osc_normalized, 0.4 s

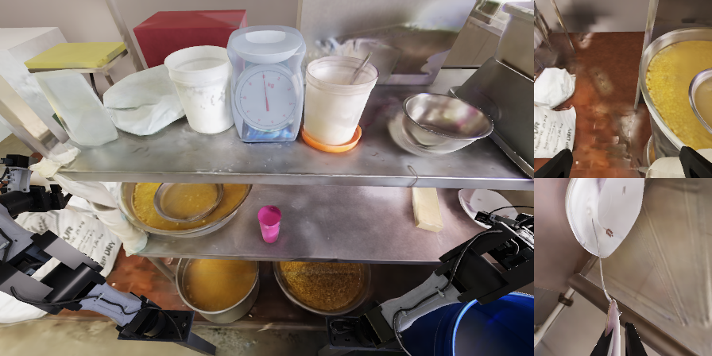R 263 -816 175, 53 -70 -48, 52 -19 84, 11. L 273 584 324, 85 1 -53, 0 -100 -1, 92. Camera -117 -51 810, 67 4 -74, 4 -100 -3

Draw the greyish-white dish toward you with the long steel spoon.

[0.000, -0.002, 0.013, 0.001, -0.002, -0.004, 1.00, 0.000, 0.000, 0.000, 0.000, 0.000, 0.000, -1.00]
